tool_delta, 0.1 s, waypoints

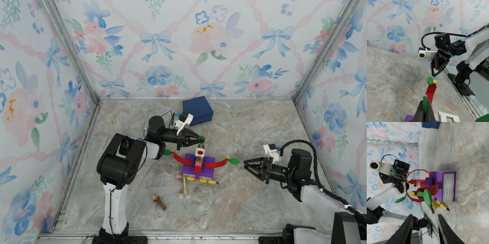R 246 748 380, -87 26 42, 26 96 -5, 32. L 69 703 467, 98 -3 -18, -18 -34 -92, 4. Camera 881, 0 78 62, 100 0 0

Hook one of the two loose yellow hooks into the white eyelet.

R501506507500498501501 L499500500500500500496
